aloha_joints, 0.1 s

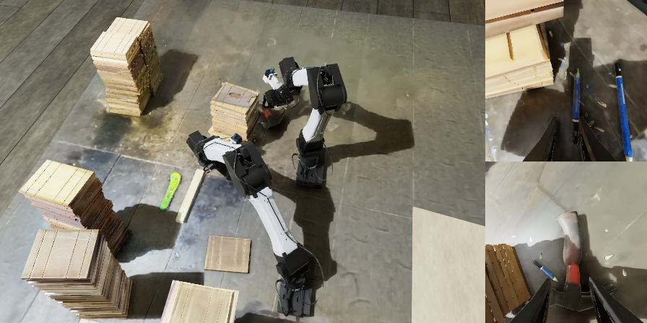R joints -63 78 38 -24 -20 -9, 185 -465 69, 50 -21 -84, -70 -67 -25, 54. L joints -43 138 103 -46 40 77, 276 -178 14, -36 -54 -76, -83 55 0, 30. Camera 55 705 1193, 13 -60 -79, -98 -20 0
[-0.754, 2.406, 1.794, -0.807, 0.697, 1.342, 0.31, -1.103, 1.354, 0.658, -0.420, -0.356, -0.155, 0.57]

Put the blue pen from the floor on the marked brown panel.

[-0.755, 2.395, 1.779, -0.795, 0.681, 1.341, 0.32, -1.103, 1.354, 0.658, -0.420, -0.356, -0.155, 0.57]
